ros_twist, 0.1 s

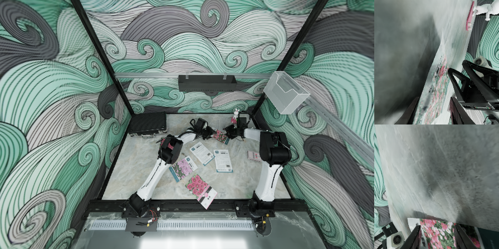R 516 -254 26, 57 34 -75, -65 -37 -66, 38. L 490 -158 25, 20 -84 -50, 15 -48 87, 37. Camera -54 60 795, 64 0 -77, 0 -100 0

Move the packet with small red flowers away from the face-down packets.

right_twist: {linear: {x: -0.005, y: -0.002, z: -0.002}, angular: {x: -0.02, y: 0.04, z: 0.00}}
right_gripper: {position: 0.038}
left_twist: {linear: {x: -0.003, y: -0.002, z: -0.001}, angular: {x: 0.01, y: 0.02, z: -0.02}}
left_gripper: {position: 0.038}
